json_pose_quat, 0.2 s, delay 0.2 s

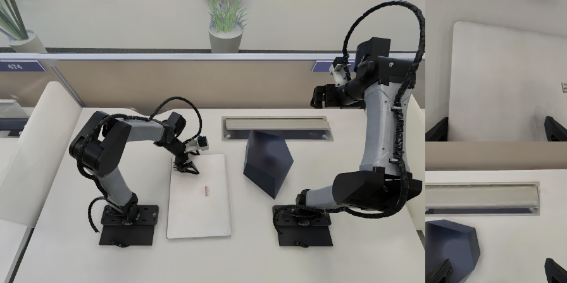R 280 -353 305, 45 0 -89, 0 -100 0, 93. L 204 76 27, -20 -63 -75, -96 -2 27, 93. Camera -179 8 831, 52 0 -86, 0 -100 0
{"right": {"position": [0.280, -0.353, 0.305], "rotation": [0.000, 0.973, -0.001, 0.230], "gripper": 0.093}, "left": {"position": [0.204, 0.076, 0.027], "rotation": [0.322, 0.700, -0.622, 0.142], "gripper": 0.093}}

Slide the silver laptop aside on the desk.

{"left": {"position": [0.151, 0.072, 0.035], "rotation": [0.340, 0.691, -0.635, 0.062]}}
